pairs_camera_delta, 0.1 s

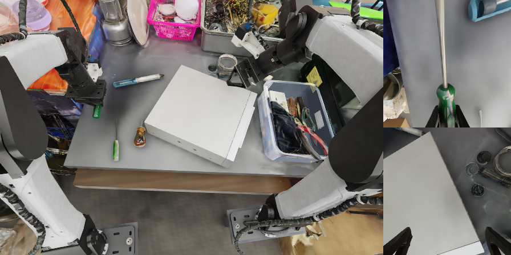R 145 -153 561, -50 14 86, 71 -50 49, 93. L -310 -79 620, -8 39 92, 100 2 8, 20. Camera 585, 6 -44 -89

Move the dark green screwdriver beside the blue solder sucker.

R: position x=-3 y=-1 z=-1 rotation rx=-0.3 ry=-3.5 rz=-2.6 | L: position x=-2 y=+7 z=+23 rotation rx=-0.4 ry=-0.4 rz=-0.4 grip=-20
